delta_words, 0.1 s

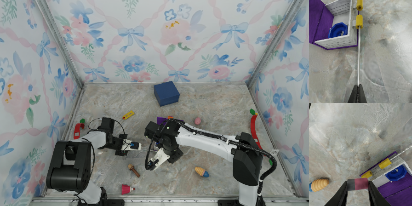R 67 786 312, 5 100 3, -61 1 79, 32. L -98 841 378, 73 68 11, -15 31 -94, 3. Camera 881, 0 78 62, 100 0 0

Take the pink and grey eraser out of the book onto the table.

R left 10 down 9 near 28 tipnear 2 ccw 12 tipleft 2 close 5 L right 0 tipaway 0 close 3
